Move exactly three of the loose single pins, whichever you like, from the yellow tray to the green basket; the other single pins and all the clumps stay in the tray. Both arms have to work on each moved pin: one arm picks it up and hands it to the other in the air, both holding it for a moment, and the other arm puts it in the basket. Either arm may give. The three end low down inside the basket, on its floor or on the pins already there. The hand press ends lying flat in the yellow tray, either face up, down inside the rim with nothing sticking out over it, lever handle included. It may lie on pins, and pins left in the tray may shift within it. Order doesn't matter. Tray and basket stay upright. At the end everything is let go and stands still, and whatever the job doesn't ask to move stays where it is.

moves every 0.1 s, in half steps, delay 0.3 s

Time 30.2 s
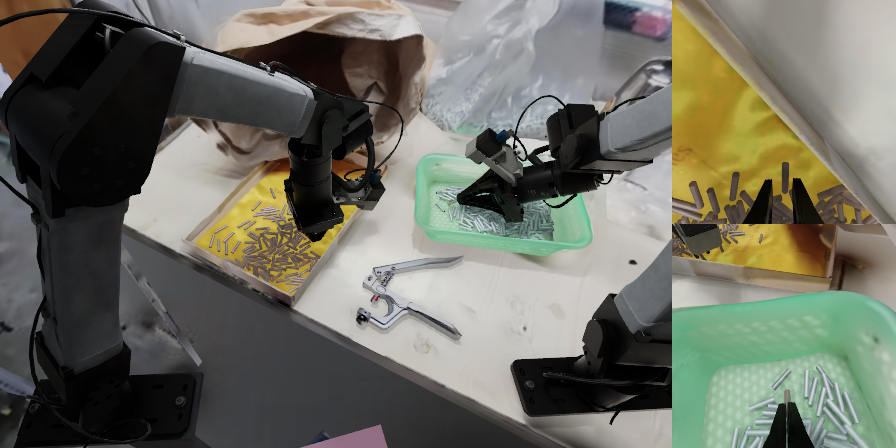C552 R554629367421557523529502596003 L491636351500600500533500406016

L497508492
L497508492
L497508492
L497508492
L497508492
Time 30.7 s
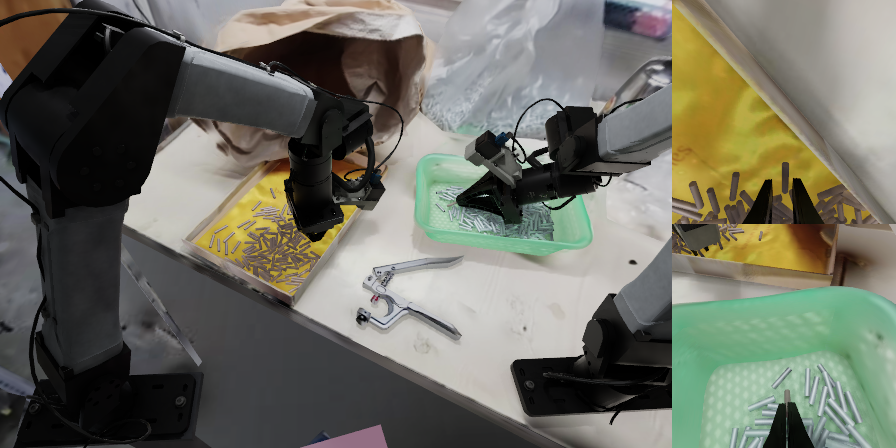C552 R554630367421557523529502596003 L491636351500600500533500406016

L497506494
L499504496
L501502496
L501502496
hold
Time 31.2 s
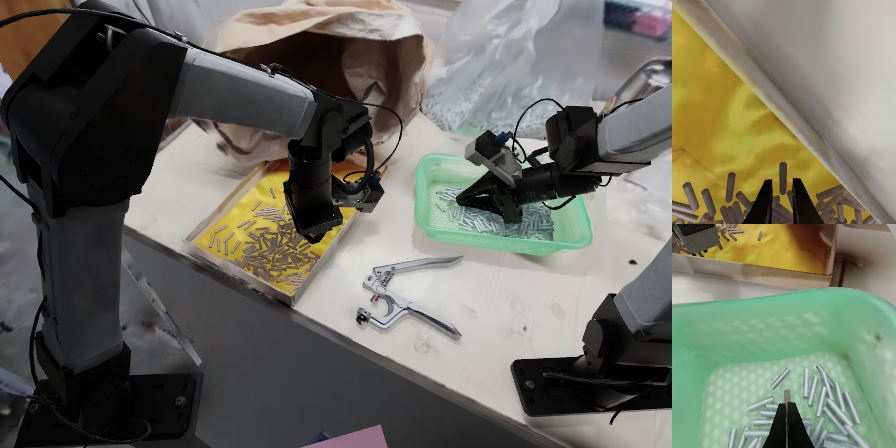C552 R554630367421557523529501596003 L491636350499600500533500406016

L499502496
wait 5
R500500500500500498515 L499502496498500500485
R500500500500500498515 L499502496498500500485
R500500500500500498511 L499502496
L499502496
L499502496
L499502496
R498482500501498504506 L500484498501500496498
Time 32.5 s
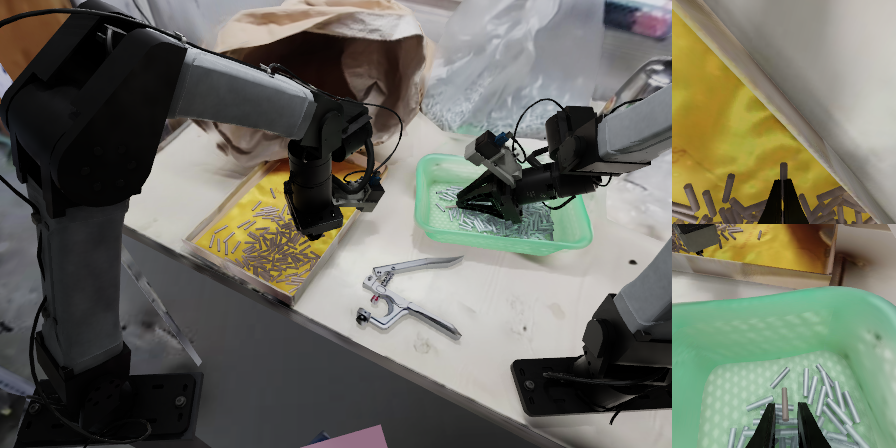C552 R554630367422558523529501596017 L491636350500600500533500406003

R494464501501494510506 L500466498505502493498
R489430506506488517500 L500444502510504483498
R482396517515482524500 L502422512514506472498
R469382524524480529500 L504414526517510465498
R457384522529478532500 L505420538521512461498
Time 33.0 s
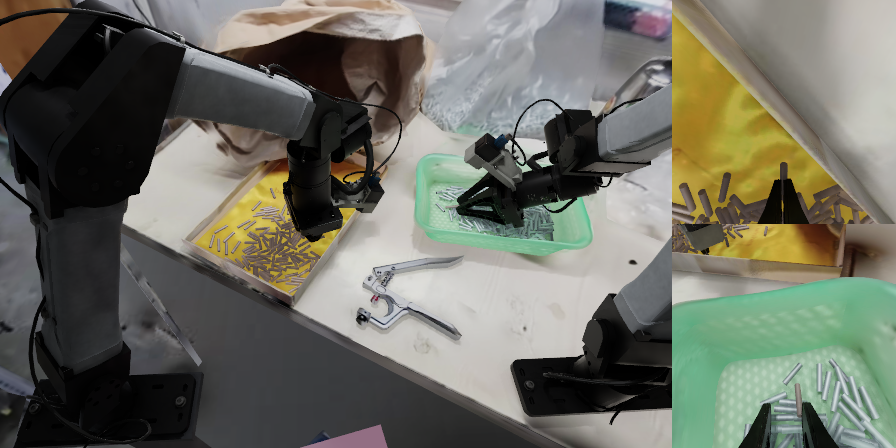C552 R553630364421558518529509595023 L491636349500600499533499406003

R451400513524480529500 L501436536517512465498
R434418505520480528500 L498446529514514468498
R419432501516482526500 L500444530515516466498
R419442499509486525500 L500442532515516466498
R419458485499488522500 L500440532515516464498
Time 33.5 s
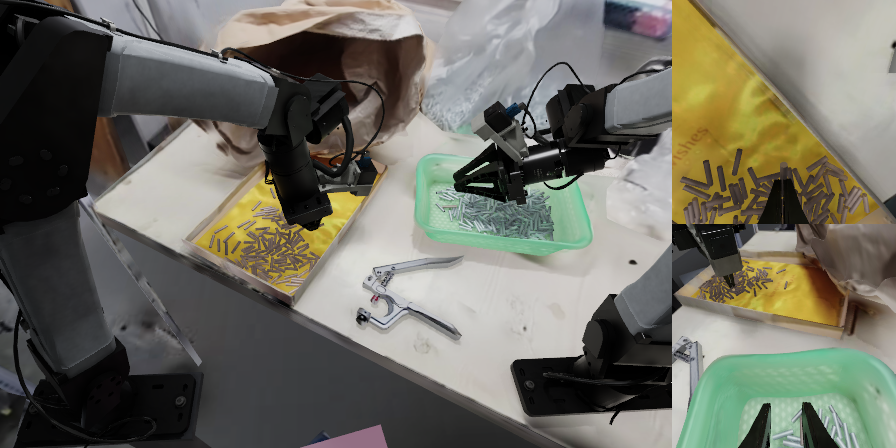C552 R547616365412546513518507598023 L491628350519598502529496404003

R418474475491490519500 L500440532517516463498
R422484472486492516500 L500442528517516465498
R421486470482492515500 L502440528517516463498
R420488473482492515500 L502438528517516463498
R424494476482494513500 L500440528517514465498
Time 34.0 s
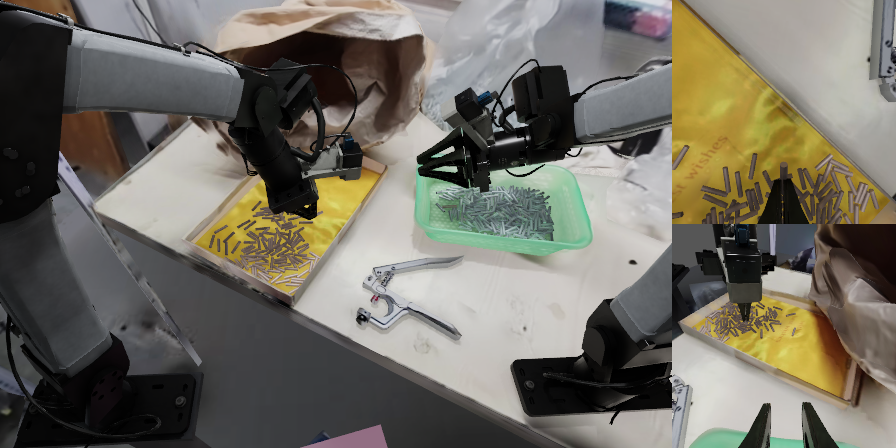C552 R531608366406533508507494600023 L491624353538593502521493402003

R424508478477494509500 L500438526517516465498
R423518480476496505500 L500438526519516463498
R427518484478496505500 L500438526519514465498
R434518489482500502500 L499442522518512471498
R443518496484502500500 L501444520517510475498
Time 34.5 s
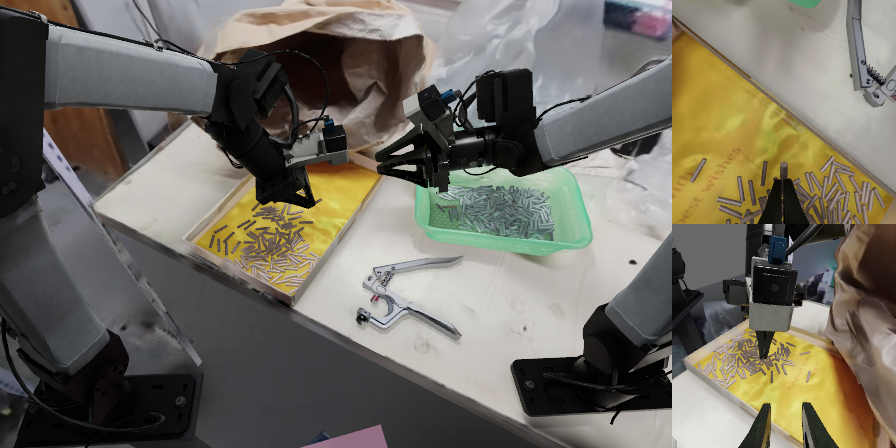C552 R514604362403522501499493600023 L491620356555584500513492401003

R449514499488502500500 L501448522517508479498
R454508506492502501500 L499452522518506481498
R463500511 L497456523518504485498
R468494515 L497460521517502490498
R470492514 L495464519515500494498
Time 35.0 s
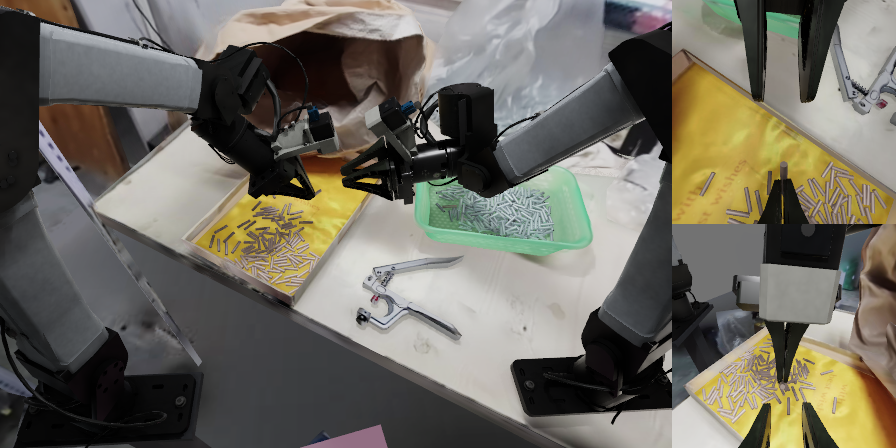C552 R502607358402520495495501600023 L491617357566575498506492401003

R470492514 L495466521515500494498
R470494514 L493466521515500494498
R470494514505502503500 L495468519514500496498
R470494514 L500474512512500496498
R476494513 L501482510508500499498
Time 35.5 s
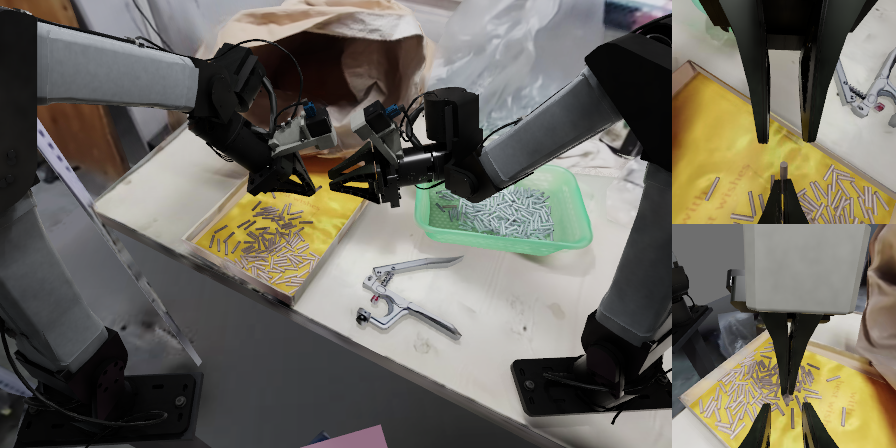C552 R497609358402520495495503600023 L491615358569573498505493400003

R482492515 L501490508
R486490514 L501494506
R486488514 L501496506
R486490514 L501498504
R486490514
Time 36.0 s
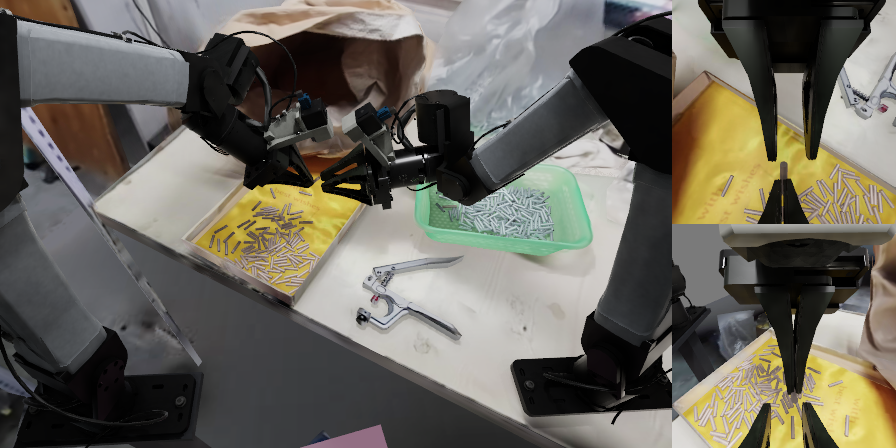C552 R495609358402520495496503600023 L491612359570571502504498400003

R489492510
R495496505
hold
hold
hold
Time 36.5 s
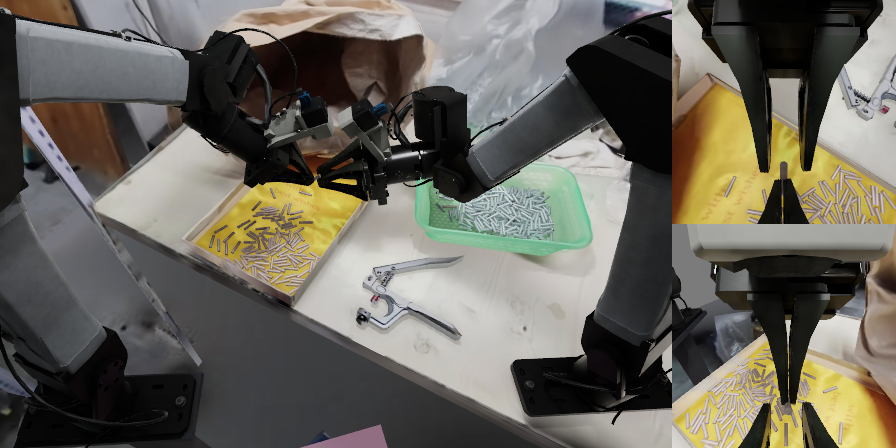C552 R493608359402519496496501600023 L491612359570571502504499400003

hold
hold
R500500500500498500477
R500500500500498500477
R500500500500498500494
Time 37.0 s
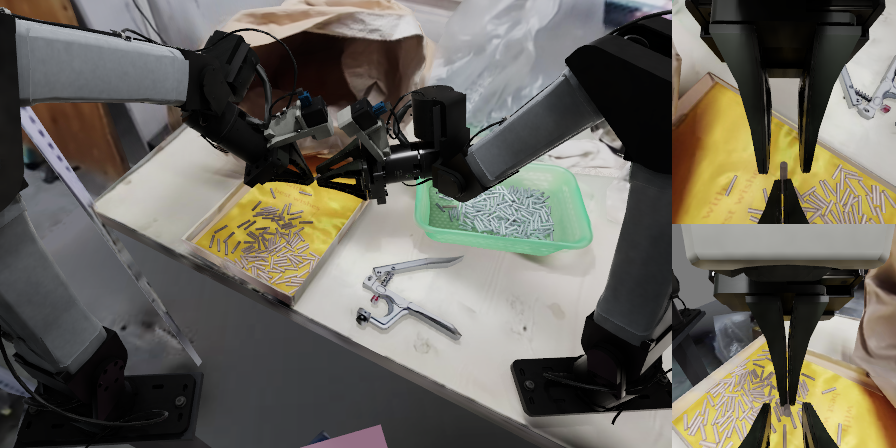C552 R493608360402519496496501600023 L491612360570572503504499400003

hold
hold
hold
hold
hold
hold
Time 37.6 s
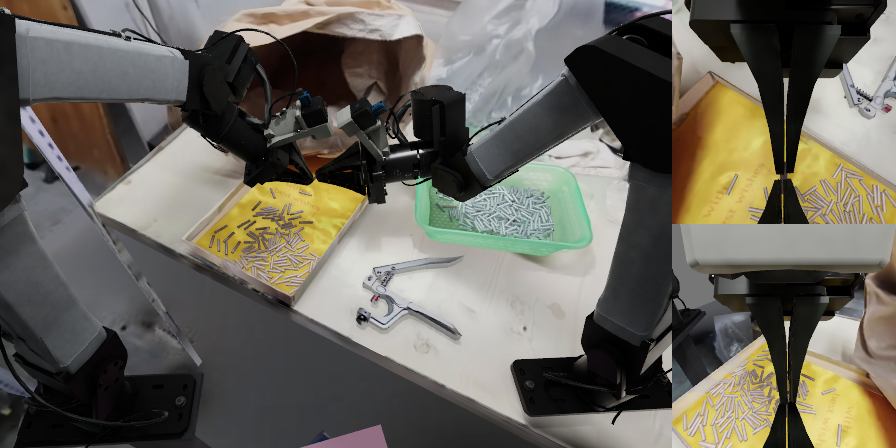C552 R493608360402519496496501600003 L490612360570572503505499400003

hold
L500498500500500498514
L500498500500500498508
hold
hold
hold
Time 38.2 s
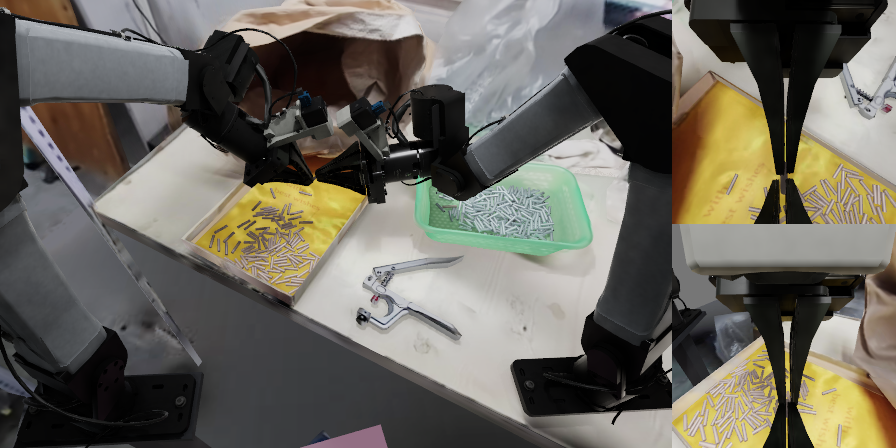C552 R492608360402519496496501600003 L490612360570572503505499400009

hold
hold
R522500501 L482504498499500504500
R543496502500502498497 L461508497499500508500
R569494503499504494497 L453512496500498518500
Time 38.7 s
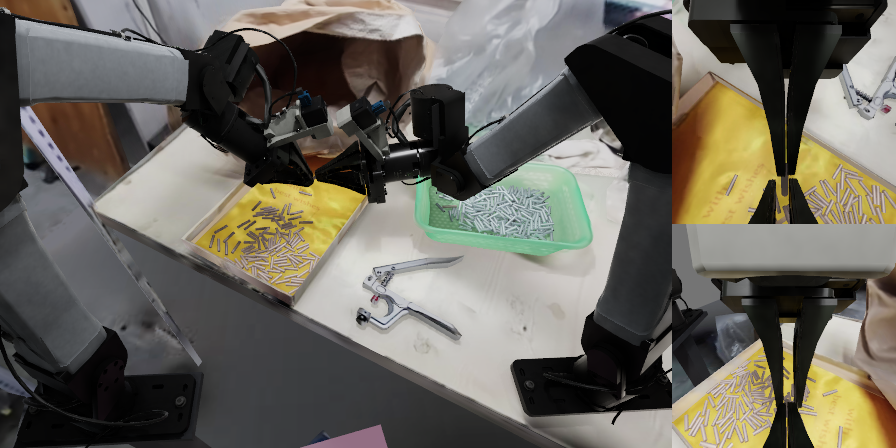C552 R492608360402518495495501600003 L490612360570571503505499400011

R587488500503506490497 L455514498506500525500
R580478497509504493497 L462516499506500527500
R580476497513502492497 L462518503508500531500
R584486494511502488497 L460518503507500535500
R591486500514502488497 L460520501507498539500
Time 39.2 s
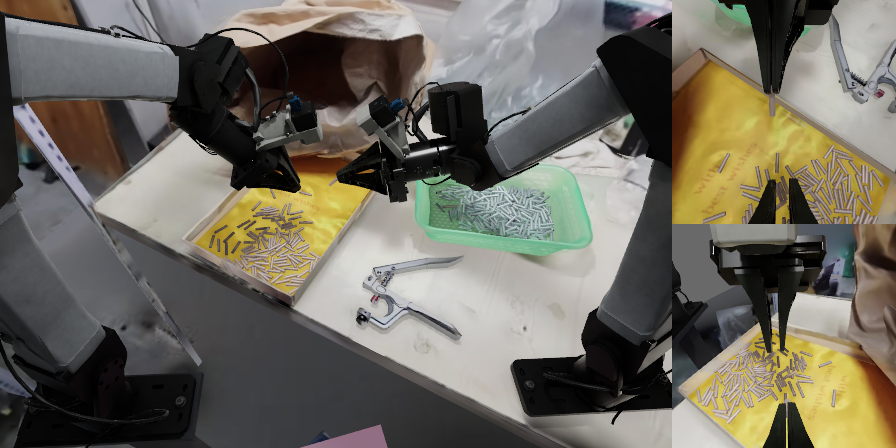C552 R502609361403525497499507600003 L485613358565576500506495400011

R561480502522500495497 L469514506508500531500
R558472508526498496497 L470516502506500531500
R566472507519500491497 L471516498505500534500
R581470515521502489497 L467520496503500538500
R555464519527500494497 L476516499504500530500
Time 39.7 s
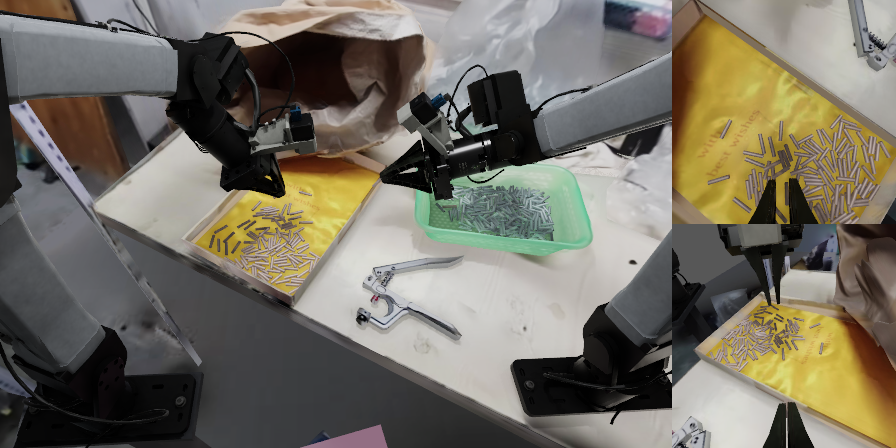C552 R519611361406535500504511599003 L478616358551586503509498400011

R555472519529498494497 L474522502504500532500
R567482515523500489497 L469528498501498536500
R583486519522504485497 L467534494500498540500
R557486520527500488497 L473530498500498532500
R549506518524500487497 L473540498498498533500
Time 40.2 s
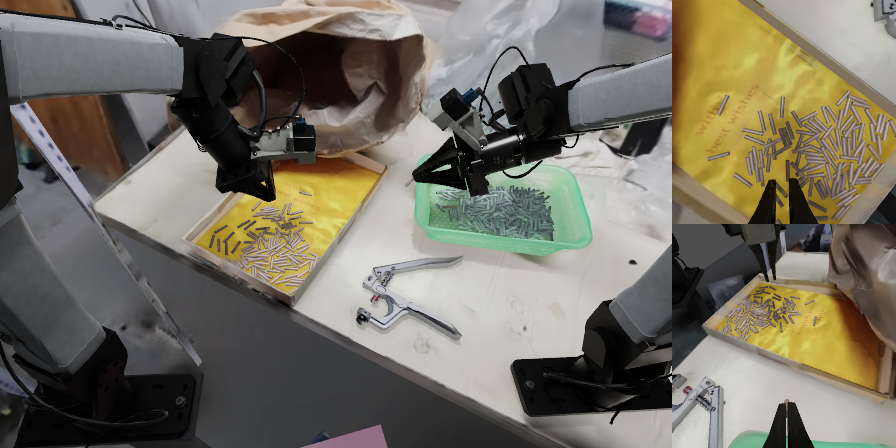C552 R532610361410543501507513599003 L474618357536593504510500400011

R546520512518500485497 L473548496496496533500
R550530511510502484497 L475554493494498533500
R544534510508502485497 L475552491494498533500
R531526508506502487497 L477544491496498527500
R525522505507502489497 L479542491495498525500
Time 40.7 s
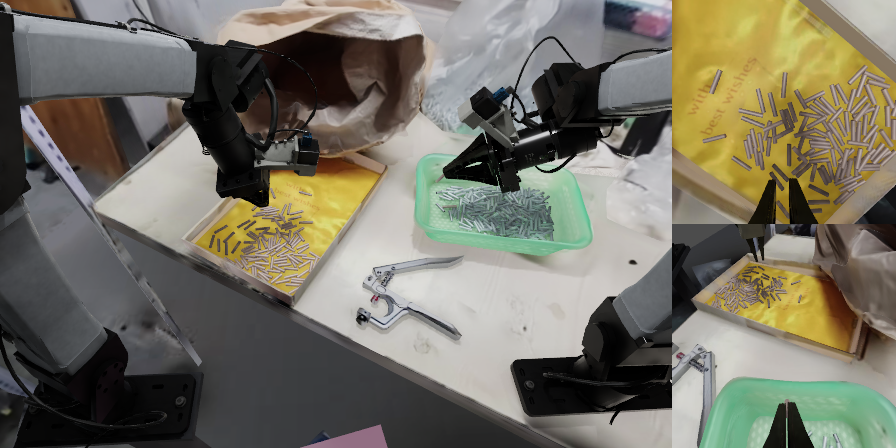C552 R544611364413549506510505599003 L471622357521598505511503401011

R521522503503502492497 L483544490495498523500
R518524500501502494497 L484548488495500521500
R516526498499502494497 L484546490495500519500
R516524496499502494497 L484546488495500519500
R516526496497504494497 L484548484495500519500
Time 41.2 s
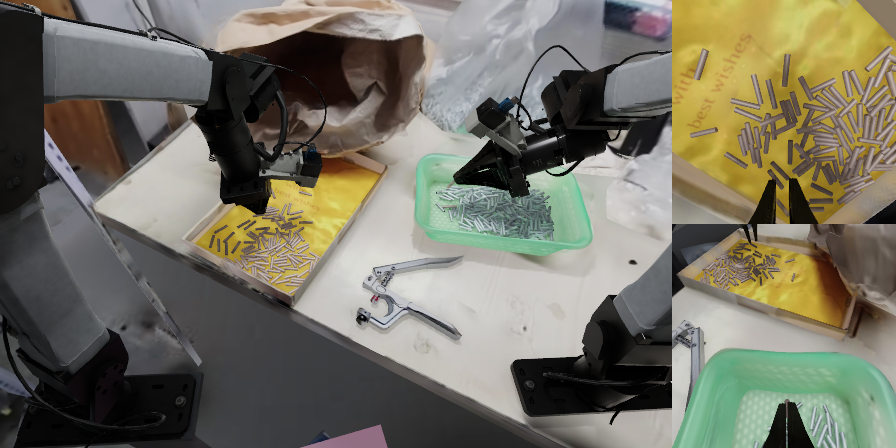C552 R549615365417555509511501599003 L469626357512599505512503401011

R515526494497504494497 L484548484495500519500
R513524492 L483544482495500519500
R509520489 L484538484494502517500
R506518487 L484534484494502515500
R506516487 L486532484494502513500
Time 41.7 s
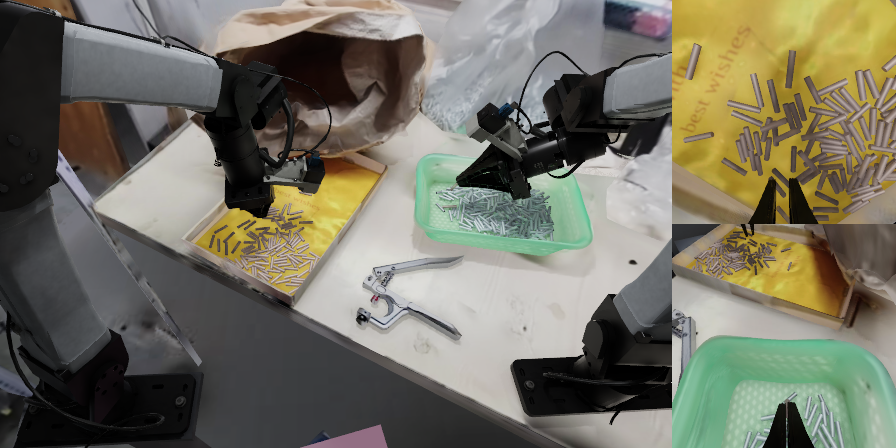C552 R551618366418557510512500599003 L469629357508600505513504401011

R506516487 L486532484494502513500
R506516487 L486532484494502513500
R505512489 L488526487493502511500
R501508494 L491514493497500506500
R501504496 L496504499
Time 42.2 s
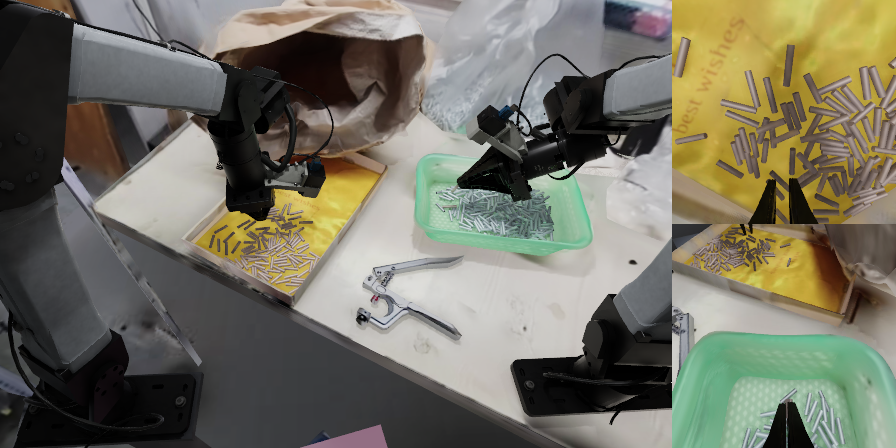C552 R551619366419557510512500599003 L468631356505600504512504401011

hold
hold
hold
hold
R500512500 L504504497
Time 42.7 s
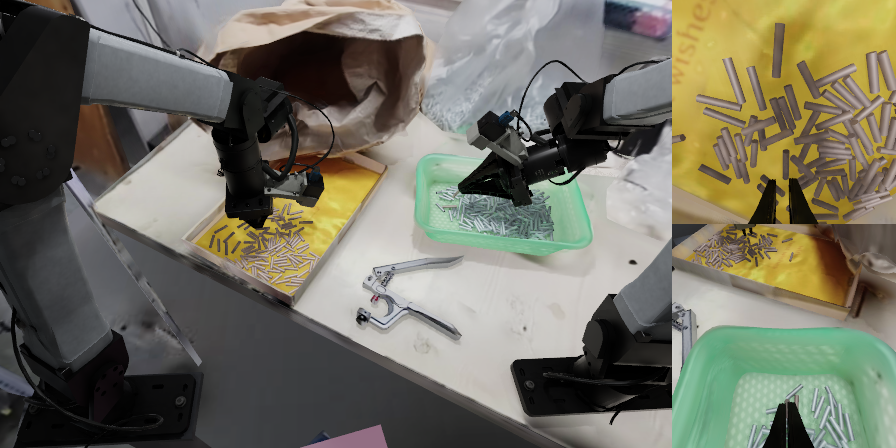C552 R552620365419558510513502599003 L467633355501600503512502401011

R500524500 L506508497498500498500
R500528498 L506510497
R499528496 L504512497496500499500
R500522498 L501512496
R500520500 L502510498
R500520500 L504508497496500499500
R500520500 L501508496
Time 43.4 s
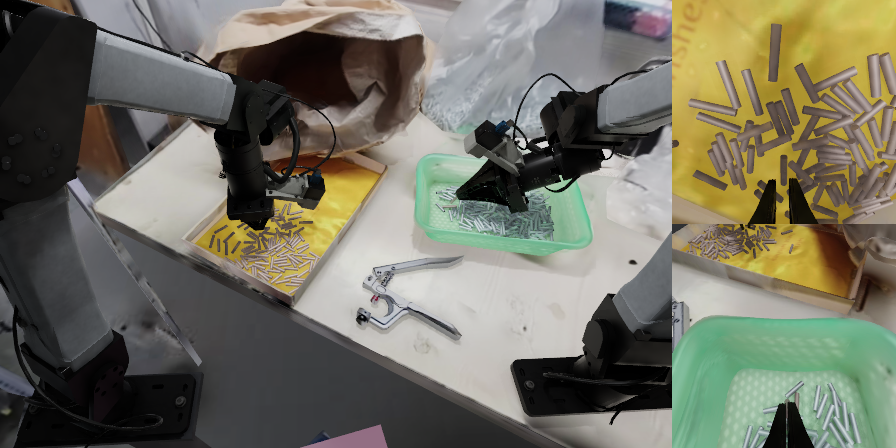C552 R552625365419558510513501599003 L467635355500600501512501401011

R500520498 L502508498
R500514498 L504506497
R500508498 L504506497
L502506498
R500504500 L502504498
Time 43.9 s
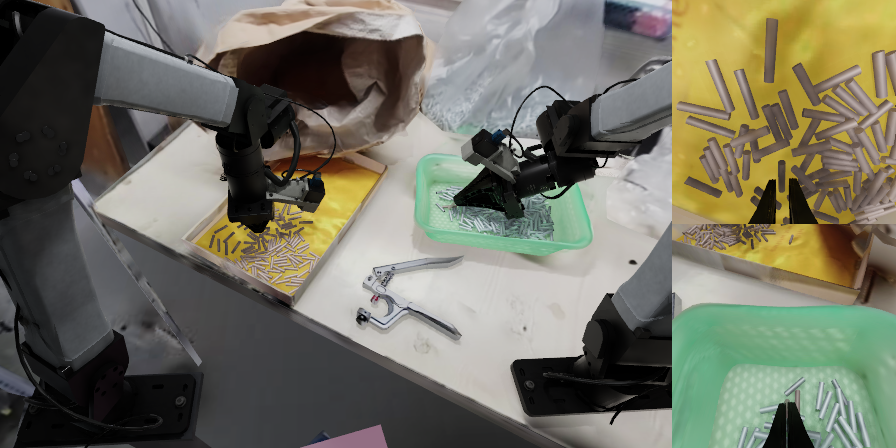C552 R552629365419558510513501599003 L467636355500600500512500401011

R500504498 L501504496
R500504498 L501504496
R500504498 L501502496
L501502496
L501502496
L501502496
L501502496
L501502496
L501502496
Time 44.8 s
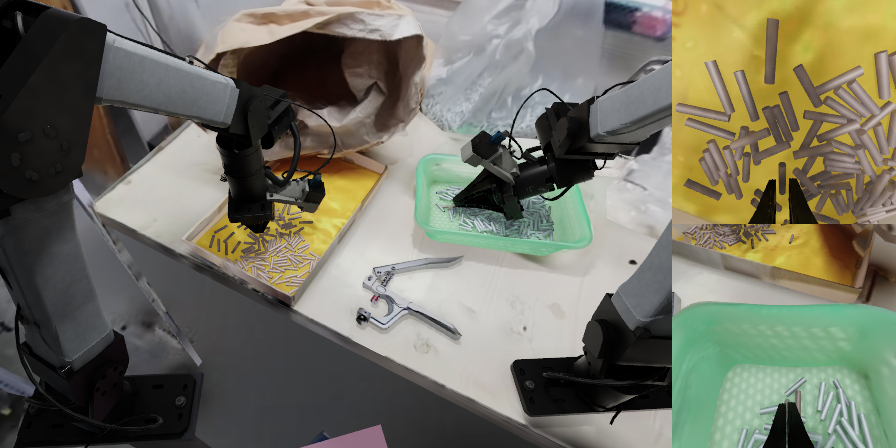C552 R552629365419558510513501599004 L467636355500600500512500401011

L501502496
R500498502502500500515 L501502496496500499490
R500498502502500500515 L502502498496500499490
R500498502502500500511
R498496502
R498496500
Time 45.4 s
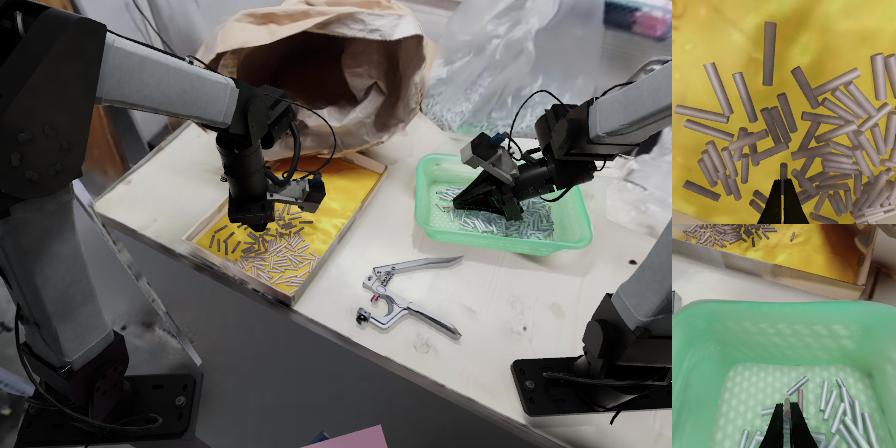C552 R552630364419558509513502599012 L467636355501600500512500401004

R498496500
R496476501501498508506 L502482502505500495498
R492456501502496512506 L504460501511500492498
R482420504503492522500 L515438504513502480498
R476386515512488529500 L524414513518502469498
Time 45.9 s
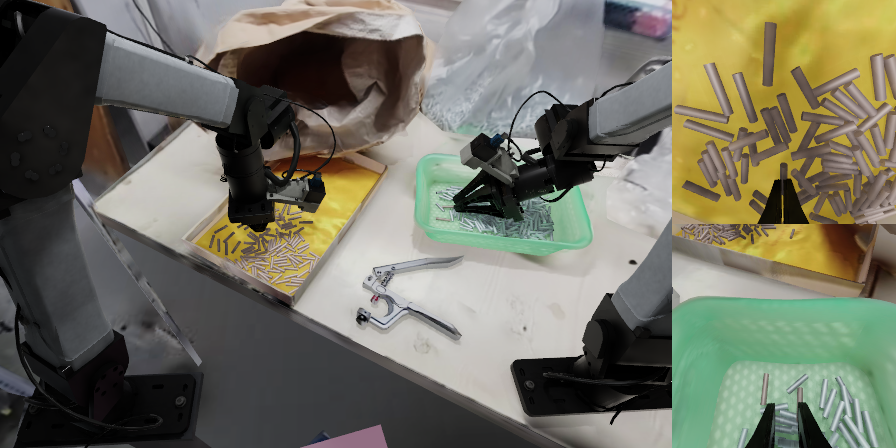C552 R552630364419558509513502599019 L467636355501600500512500401003

R457376526521488533500 L535414519519504463498
R441386524523490533500 L535424519515504462498
R431402512517490532500 L533440520511504466498
R418422503508490529500 L535444521511506464498
R409438498502494526500 L538440525513506464498
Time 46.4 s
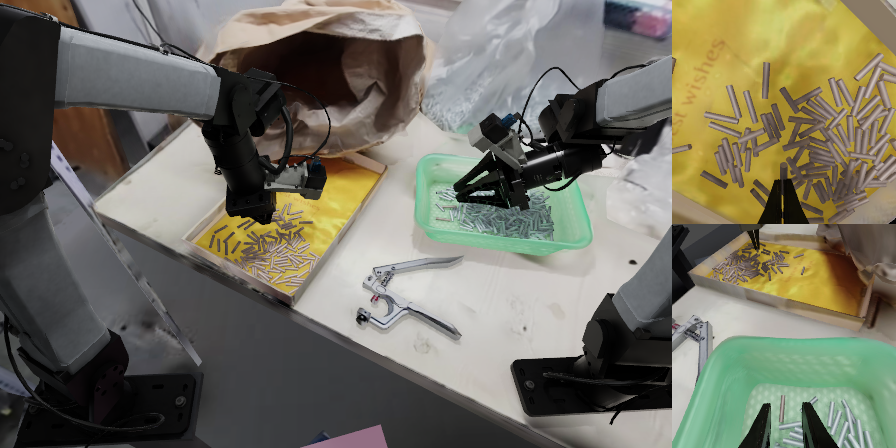C552 R549619363413549504508506599023 L472629354516599502511500401003

R407456485491494523500 L538436525513506462498
R407470470479496521500 L538434525515504462498
R409476470474496518500 L540432527515504462498
R411480470472496516500 L538430525515504462498
R411482472472496514500 L537434521513504464498
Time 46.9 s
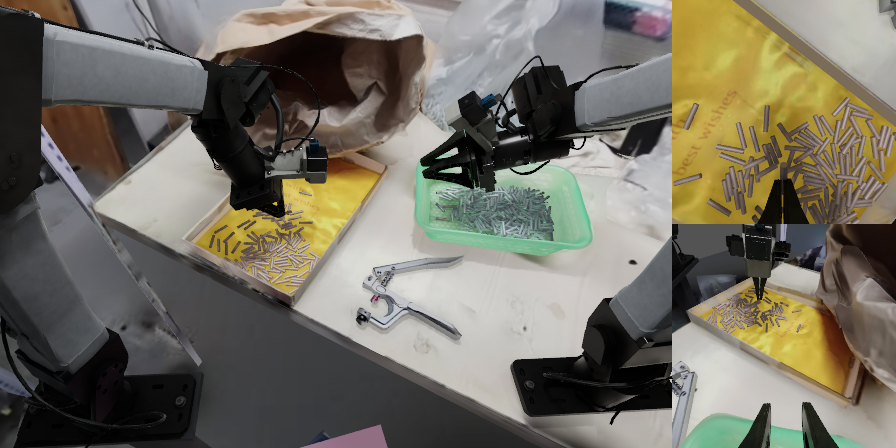C552 R532609365406535504501490600023 L479625355537593500509496401003

R412490474471498512500 L535434521513504464498
R414504478471498508500 L533434520511504464498
R419518483468502502500 L527440519512504470498
R428522488472504500500 L523446517511502474498
R438520492478504499500 L516452516511502480498
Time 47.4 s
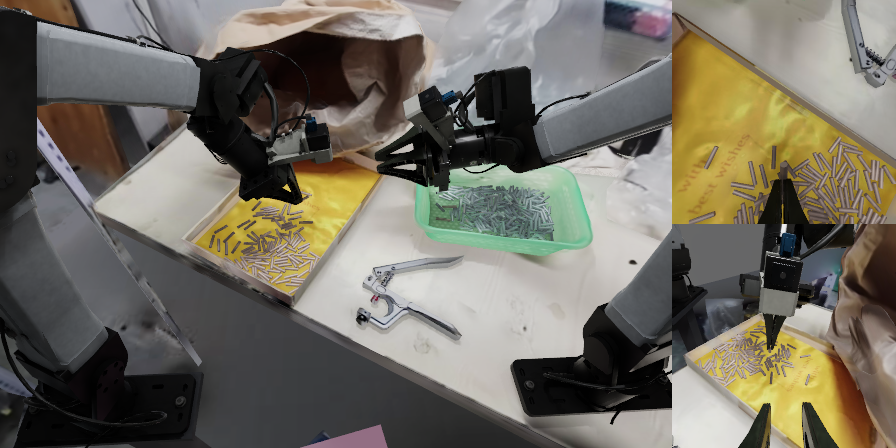C552 R514603362402522499496488599023 L486620357557582499506495400003

R449516497482504498500 L512458514510500484498
R462512503486504498500 L506464515511498488498
R465504507492504499500 L502468514511498492498
R465498509 L498472512510496497498
R463494511 L496474513508496499498
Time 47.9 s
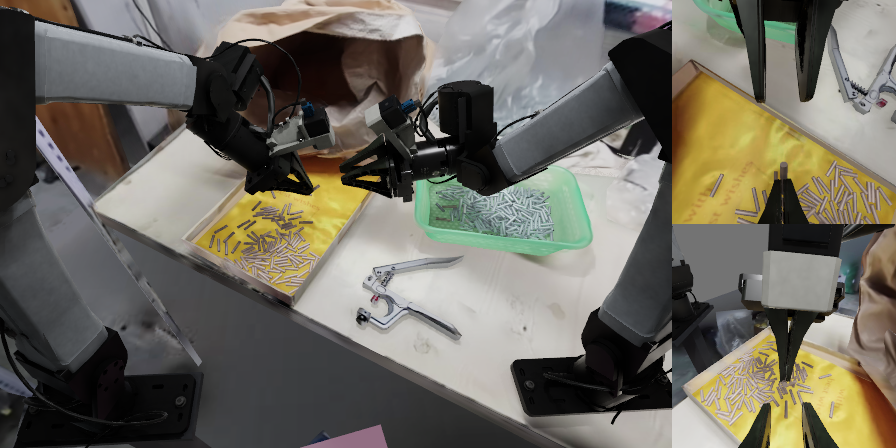C552 R501607359402519495494499600023 L491615358568573498503495400003

R465492513 L496474513510496501498
R465490513 L496476513510496501498
R465490513 L496476513510496501498
R465490513503502504500 L496478513508496501498
R471488512 L495486511506496501498
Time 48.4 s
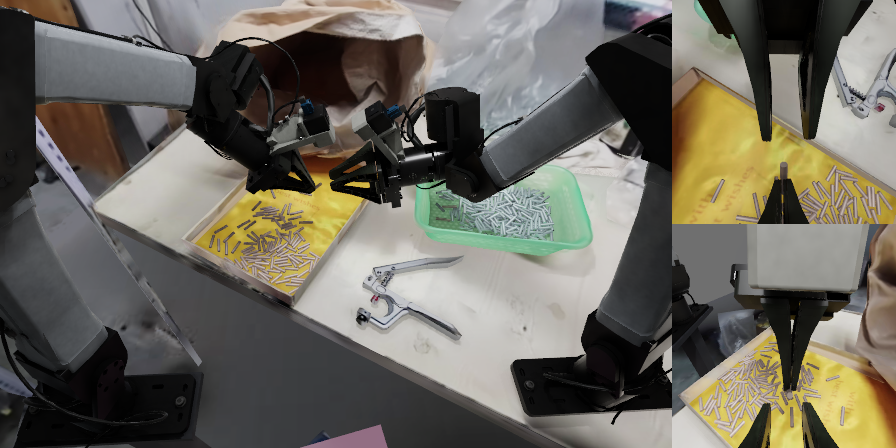C552 R498609358402520495495502600023 L491614358570571498503495400003

R477488511 L497494508
R481488511 L499496506
R482486513 L501496504
R481486511 L501496504
R481486511 L503496504
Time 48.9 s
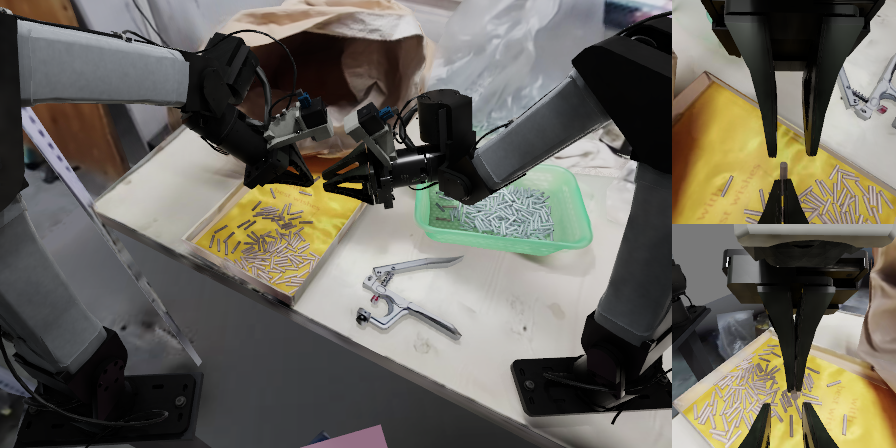C552 R495609358402519495495502600023 L491612359570571502505498400003

R487490508 L502496502
R493496505 L502496502
R497498505 L502496502
L502496502
L502496502
